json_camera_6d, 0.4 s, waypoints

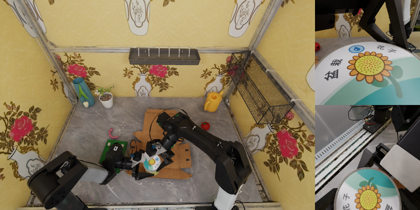R -22 253 667, -59 80 15, -66 -57 48, 80. L -25 289 709, 99 14 6, -7 77 -64, 73. Camera 845, 1 -66 -75
{"right": {"position": [-0.022, 0.253, 0.667], "rotation": [-0.465, -0.184, -0.866, -0.664, -0.574, 0.479], "gripper": 0.080}, "left": {"position": [-0.025, 0.289, 0.709], "rotation": [0.137, -0.627, -0.767, -0.069, 0.766, -0.639], "gripper": 0.073}}

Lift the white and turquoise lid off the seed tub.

{"right": {"position": [-0.022, 0.253, 0.666], "rotation": [-0.472, -0.193, -0.860, -0.664, -0.564, 0.491], "gripper": 0.039}, "left": {"position": [-0.028, 0.296, 0.713], "rotation": [0.153, -0.640, -0.753, -0.058, 0.755, -0.653], "gripper": 0.032}}
